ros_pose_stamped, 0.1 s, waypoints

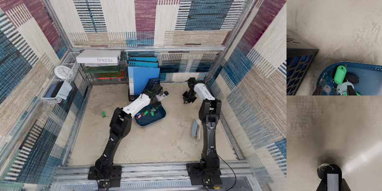R 503 -318 26, 7 5 -100, -71 -70 -8, 20. L 451 -50 100, 38 -31 -87, -86 -46 -21, 34. Camera -96 68 892, 62 -1 -78, -3 -100 -1
right_pose: {position: {x: 0.5030, y: -0.3181, z: 0.0264}, orientation: {x: -0.923, y: 0.383, z: -0.021, w: 0.036}}
right_gripper: {position: 0.0202}
left_pose: {position: {x: 0.4513, y: -0.0502, z: 0.0998}, orientation: {x: 0.817, y: -0.518, z: 0.253, w: 0.032}}
left_gripper: {position: 0.0345}

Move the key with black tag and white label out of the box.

right_pose: {position: {x: 0.5032, y: -0.3182, z: 0.0295}, orientation: {x: -0.922, y: 0.384, z: -0.019, w: 0.032}}
right_gripper: {position: 0.0350}
left_pose: {position: {x: 0.4497, y: -0.0489, z: 0.0932}, orientation: {x: 0.818, y: -0.517, z: 0.249, w: 0.035}}
left_gripper: {position: 0.0343}
